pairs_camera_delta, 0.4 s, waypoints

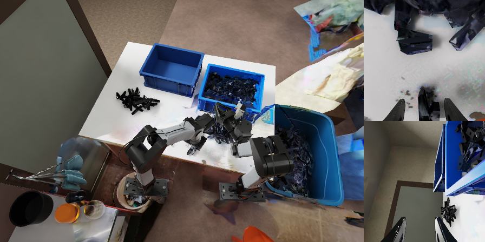R 171 -71 918, -50 -80 33, -1 39 92, 38. L 69 114 987, 10 35 93, 82 50 -27, 52. Camera 959, -1 -46 -89

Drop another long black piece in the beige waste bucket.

R: position x=+0 y=+0 z=+0 grip=+1 | L: position x=-5 y=+11 z=+15 rotation rx=-1.2 ry=-1.1 rz=+0.5 grip=+1
